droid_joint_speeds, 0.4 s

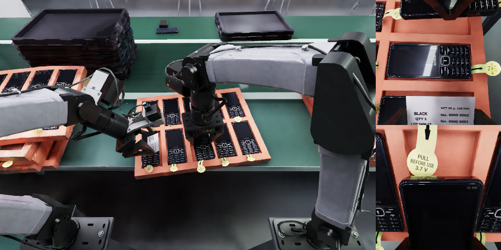R joints 48 115 94 -73 -2 37, 236 -33 75, -10 -3 -99, 18 -98 1, 55. L joints -24 77 43 -32 34 49, 222 116 83, 8 -63 -77, -99 -16 3, 64. Camera -76 3 548, 61 1 -79, 0 -100 -1

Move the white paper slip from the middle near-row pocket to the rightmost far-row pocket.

[-0.01, 0.00, -0.01, 0.01, 0.00, -0.01, 0.52, 0.00, 0.01, 0.00, 0.01, 0.00, 0.00, 0.35]
